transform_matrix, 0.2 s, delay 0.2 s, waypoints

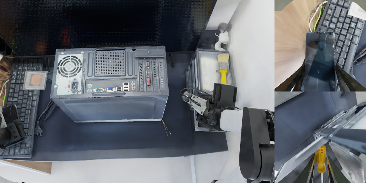R 314 -290 91, 42 -3 -91, 75 -55 37, 31. L 269 449 52, 50 20 -84, 34 -94 -2, 77. Camera 43 -28 952, 38 -1 -93, -2 -100 0
right matrix: 0.509 0.751 0.420 0.314 0.836 -0.548 -0.034 -0.290 0.204 0.369 -0.907 0.091; gripper: 0.031
left matrix: 0.798 0.342 0.495 0.269 0.277 -0.939 0.203 0.449 0.535 -0.025 -0.845 0.052; gripper: 0.077

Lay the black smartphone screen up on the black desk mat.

right matrix: 0.506 0.751 0.424 0.314 0.838 -0.544 -0.036 -0.290 0.203 0.373 -0.905 0.091; gripper: 0.036
left matrix: 0.799 0.340 0.497 0.269 0.274 -0.940 0.203 0.448 0.536 -0.026 -0.844 0.052; gripper: 0.063
